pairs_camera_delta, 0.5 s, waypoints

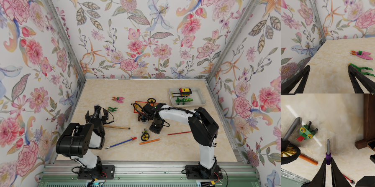R 109 252 896, 6 65 75, 49 -68 55, 10. L -299 116 890, -35 -64 68, 92 -10 38, 92. Camera 876, 1 -64 -77

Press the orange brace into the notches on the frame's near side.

R: position x=+2 y=+12 z=+6 rotation rx=-1.6 ry=+1.4 rz=+0.0 grip=-10 | L: position x=+0 y=+0 z=+0
